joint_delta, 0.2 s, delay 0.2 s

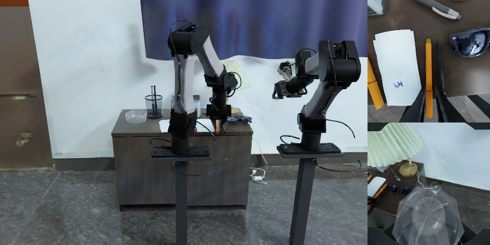R joints -7 49 25 -14 -17 -13, 285 -207 313, 78 21 -59, 26 -97 -1, 60. L joints -40 92 42 -21 -11 -30, 264 59 193, 38 -5 -92, -13 -99 0, 20. Camera -1026 257 691, 94 -4 -35, -4 -100 -1

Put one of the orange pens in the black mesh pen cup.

R500500500500500500489 L502525467562500512501
